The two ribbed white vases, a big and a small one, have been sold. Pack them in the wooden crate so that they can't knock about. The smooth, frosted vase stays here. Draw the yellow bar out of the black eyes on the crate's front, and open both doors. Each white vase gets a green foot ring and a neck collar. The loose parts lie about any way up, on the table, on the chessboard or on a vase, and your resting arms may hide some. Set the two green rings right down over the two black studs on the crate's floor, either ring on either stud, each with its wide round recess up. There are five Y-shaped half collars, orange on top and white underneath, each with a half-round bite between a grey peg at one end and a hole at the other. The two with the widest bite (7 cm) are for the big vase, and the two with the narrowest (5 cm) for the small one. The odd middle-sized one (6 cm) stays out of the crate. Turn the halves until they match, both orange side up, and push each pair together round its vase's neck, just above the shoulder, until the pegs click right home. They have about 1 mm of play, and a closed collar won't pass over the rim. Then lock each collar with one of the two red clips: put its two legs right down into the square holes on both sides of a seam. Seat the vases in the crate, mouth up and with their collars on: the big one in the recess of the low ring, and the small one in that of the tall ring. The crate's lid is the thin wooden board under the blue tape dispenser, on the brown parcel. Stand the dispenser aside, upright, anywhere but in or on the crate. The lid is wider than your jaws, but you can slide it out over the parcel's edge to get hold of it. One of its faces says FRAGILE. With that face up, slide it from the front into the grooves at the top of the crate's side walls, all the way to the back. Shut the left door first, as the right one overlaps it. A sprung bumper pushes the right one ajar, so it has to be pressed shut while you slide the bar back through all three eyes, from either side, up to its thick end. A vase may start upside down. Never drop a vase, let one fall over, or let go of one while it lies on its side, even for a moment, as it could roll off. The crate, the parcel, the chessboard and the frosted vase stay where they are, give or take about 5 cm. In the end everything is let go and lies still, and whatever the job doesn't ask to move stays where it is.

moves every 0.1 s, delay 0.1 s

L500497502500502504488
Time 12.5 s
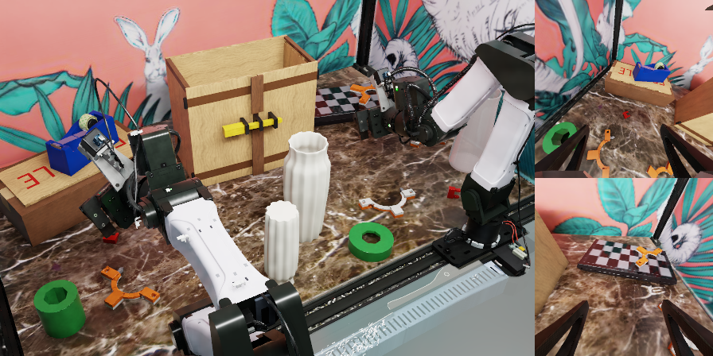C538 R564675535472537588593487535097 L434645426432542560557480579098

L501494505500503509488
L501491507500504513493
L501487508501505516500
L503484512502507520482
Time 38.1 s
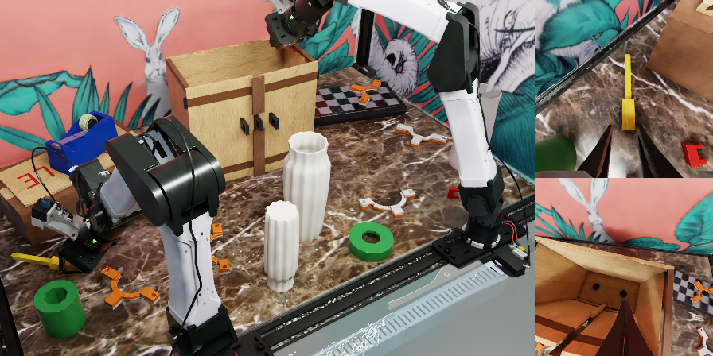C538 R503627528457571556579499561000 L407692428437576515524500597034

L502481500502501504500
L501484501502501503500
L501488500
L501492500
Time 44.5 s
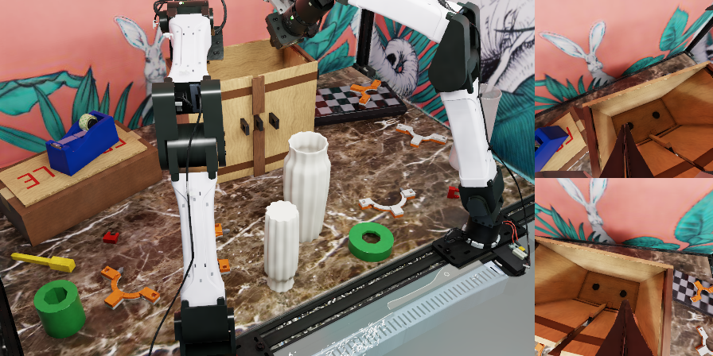C538 R503627528457571556579499561000 L465628516495563577600500507000

L508495512503504500500
L508496511503504501500
L508497507502504501500
L508497504502504501500
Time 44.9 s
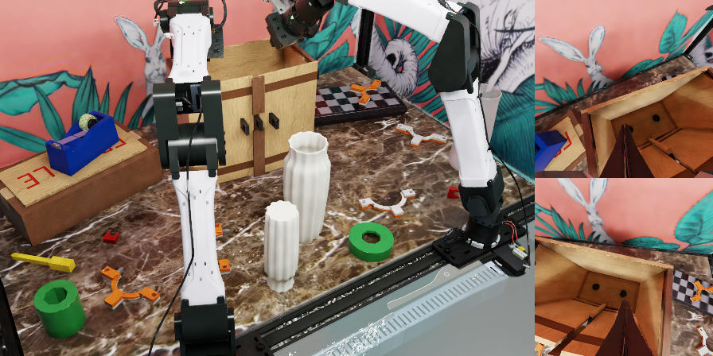C538 R503627528457571556579499561000 L465628519495562578600500507000

L507496504502503500500
L507495503502503500500
L507495503502503500500
L507495503502503500500
L507496503502503500500
L507496503502503500500
L507496503502503500500
L507496503502503500500
L507496503502503500500
L506496503502503500500
L505496503502502501500
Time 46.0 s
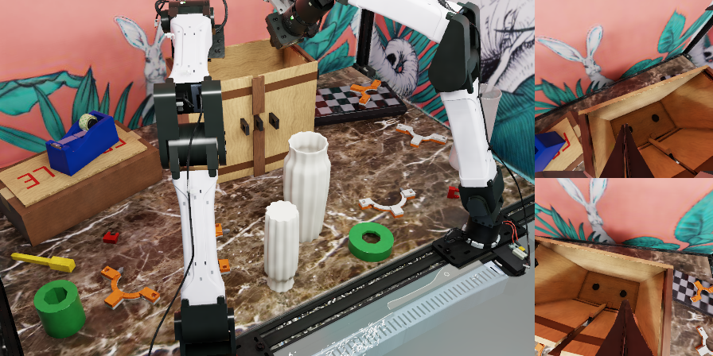C538 R503627528457571556579499561000 L466628519496562578600499505000

L502496503
L501496503
L500496502
L500496502
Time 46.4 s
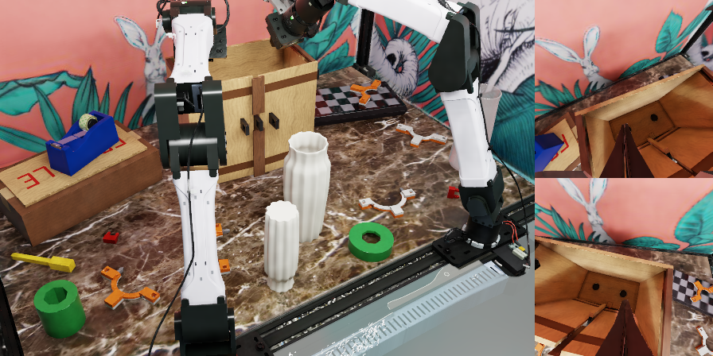C538 R503627528457571556579499561000 L467628519497562579600500504000

L500497502
L500497502
L499497502
L499497502
L499497502
L499497502
L499497502
L500497502
L499497502
L500497502
R497498500502500504500 L501505494498500501500
R494496501504500507500 L502512486494500501500
R495502500504500507500 L503513480492500501500
R494502499504499506500 L504508475493499501500
R496505498503500505500 L504502474494499501500
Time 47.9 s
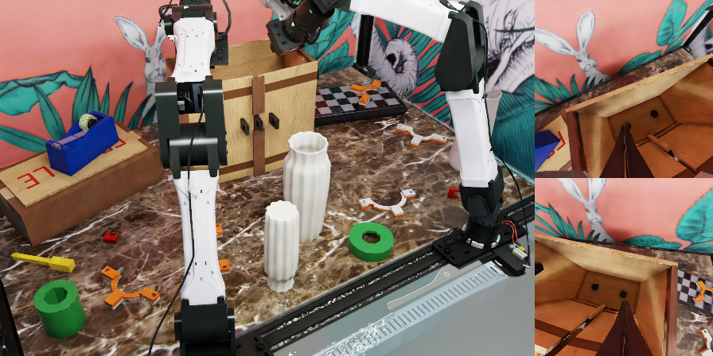C538 R504631527457570556579500561000 L468634518498566575600499503000

R496508497502500503500 L504499474495499501500
R500504491502500503500 L503499478496498501500
R502498486501500503500 L502503479495498501500
R502492481502500504500 L500501483496497501500
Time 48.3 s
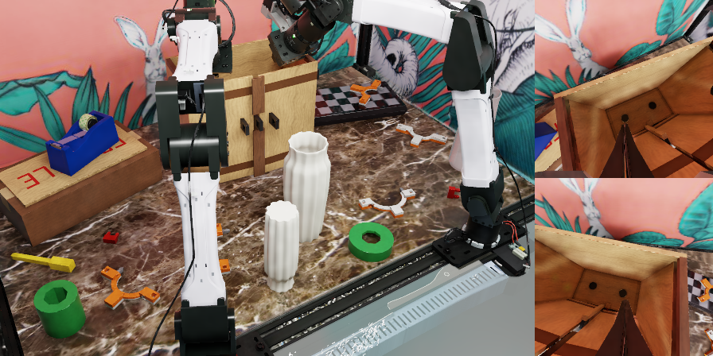C538 R505637525458571556579499561000 L471637513499571570600499502000

R500488480502501505500 L498497486497497501500
R501491474502501504500 L497492488499497501500
R502495469 L497492488499497501500
R509498465500500501500 L496491489500497501500
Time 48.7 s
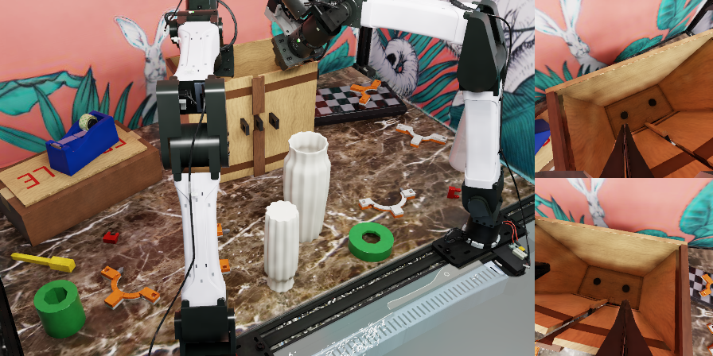C538 R506635519456569557579501561000 L471639512499572569600500502000

R514499463 L496490490500497501500
R522502465499500499500 L498488486502496501500
R528505468498500498500 L499485482504495501500
R534507473498499496500 L505485478504495501500
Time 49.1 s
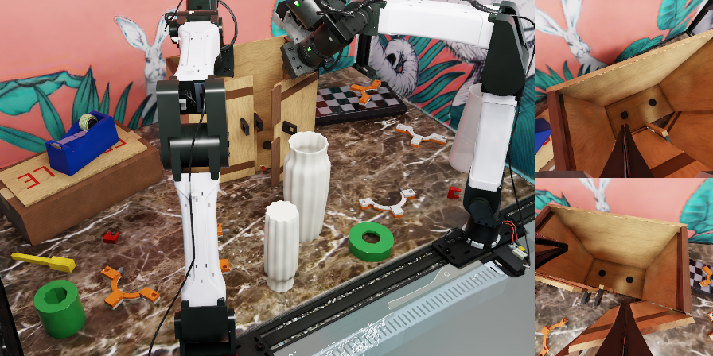C538 R511634508454568557579501562000 L471638512498572570600500503000

R538509477498499495500 L509485478504495501500
R539510483498497495500 L514487474504496500500
R539511487497494494500 L518491468503497500500
R538511495497494495500 L516493459
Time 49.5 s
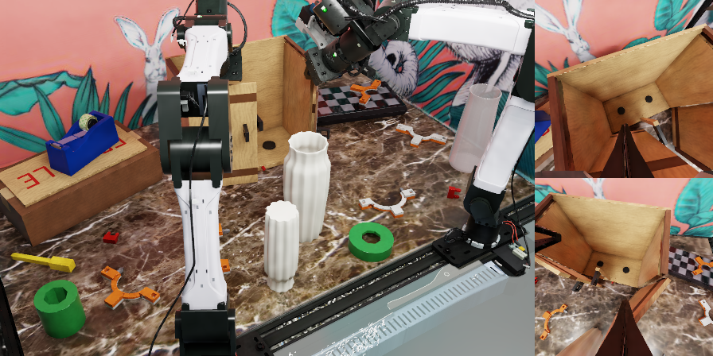C538 R522633502453568557578502562000 L476637505497571571600500504000

R537510502497495495500 L513495455501498500500
R532508507498497497500 L504497453500499500500
R525507510499497498500 L497499453
R517506509500496498500 L490500454500501501500
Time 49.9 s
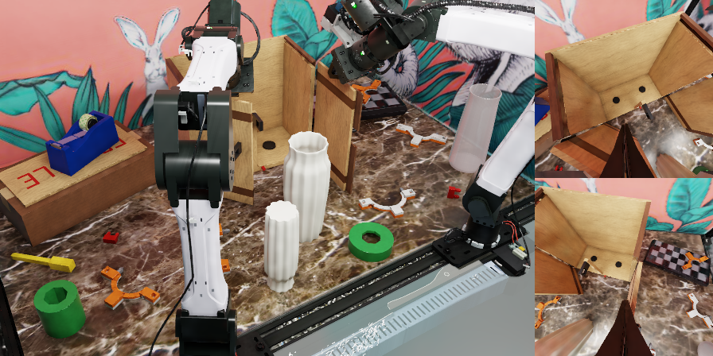C538 R534633504453568556578502563000 L481636493498570571600500503000

R511505509500496499500 L486501454500503501500
R511505507499496497500 L479504456498502500500
R513505506498497496500 L472506457496501500500
R510505503498498497500 L478507468496500500500
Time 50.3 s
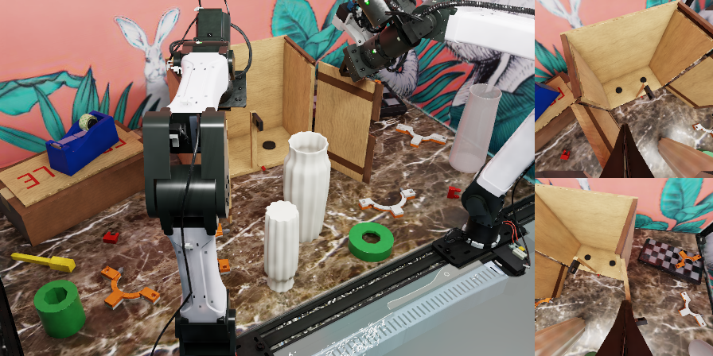C538 R540634507454569556578501563000 L477636480499570572600500502000

R504491500497498496500 L482508473495501500500
R499478499497497496500 L485509476495501500500
R496468501498497498500 L482509477496501500500
R494469502499497500500 L481509478496500500500
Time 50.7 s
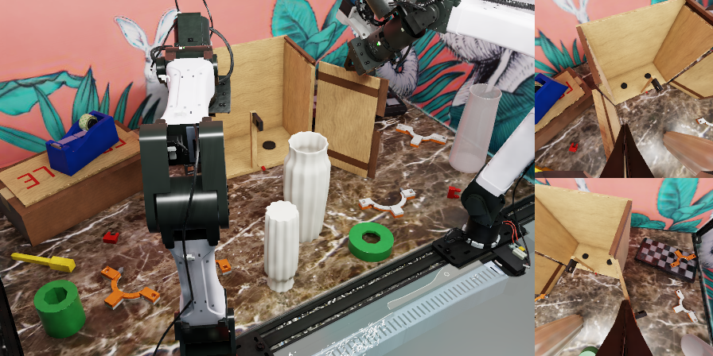C538 R541629509455570556578500563000 L471636475499570571600499502000

R499488499498500498500 L482511477494500500500
R502502497497501497500 L483513476492499499500
R502508497497501496500 L488500482493499500500
R501506499498502497500 L492488488495500500500
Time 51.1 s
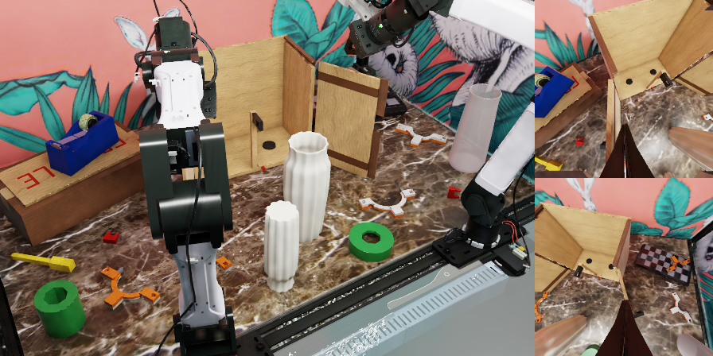C538 R541623509454569556578501563000 L465637472499572569600499503000

R500505500 L496476495
R499504500 L496479498500500500500
R498504499 L497487496
R497504499 L497493494498499500500
